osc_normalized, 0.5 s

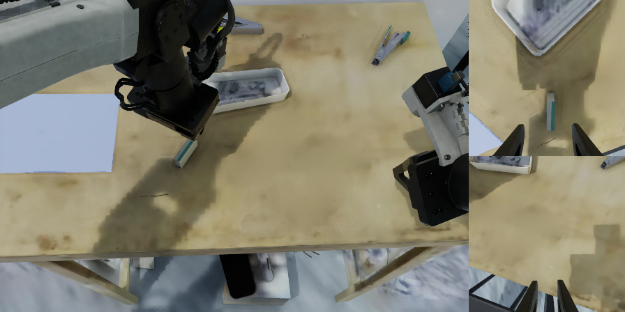R 256 -210 129, 52 20 -83, 36 -93 0, 20. L 355 77 70, 9 -6 -99, -48 -88 1, 48. Camera 57 5 555, 45 0 -89, 0 -100 1

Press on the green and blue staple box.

[-0.003, -0.003, -0.006, 0.006, 0.008, 0.003, 0.55, -0.089, -0.053, -0.180, 0.077, 0.108, -0.038, -0.04]
